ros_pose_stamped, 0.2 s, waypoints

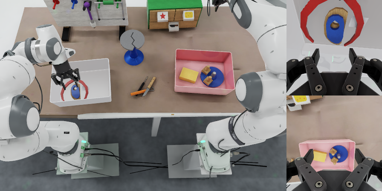R 547 -395 356, 6 -2 -100, -11 -99 2, 88. L 282 390 88, -45 -11 -88, 23 -97 0, 65. Camera -192 -12 1110, 38 1 -92, 0 -100 -1
right_pose: {position: {x: 0.5467, y: -0.3954, z: 0.3556}, orientation: {x: 0.998, y: -0.054, z: 0.029, w: 0.010}}
right_gripper: {position: 0.0875}
left_pose: {position: {x: 0.2816, y: 0.3900, z: 0.0876}, orientation: {x: 0.964, y: 0.111, z: -0.239, w: 0.029}}
left_gripper: {position: 0.0648}

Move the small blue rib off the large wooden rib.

right_gripper: {position: 0.0876}
left_pose: {position: {x: 0.2822, y: 0.3881, z: 0.0621}, orientation: {x: 0.963, y: 0.114, z: -0.243, w: 0.030}}
left_gripper: {position: 0.0644}
